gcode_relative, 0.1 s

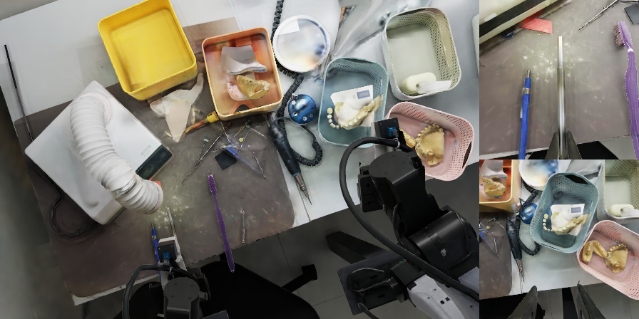R 235 -210 200, 49 -7 -87, -14 -99 0, 36. L 181 172 42, 60 -12 -79, -14 -99 4, 5. Camera 270 16 1163, 5 -2 -100, -34 -94 0

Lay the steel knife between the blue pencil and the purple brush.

T1 G91 G1 X0.0 Y0.0 Z0.0 A0.0 B0.0 C0.0 S36.9
T2 G91 G1 X-1.8 Y0.6 Z-4.8 A0.6 B1.5 C0.2 S0.0
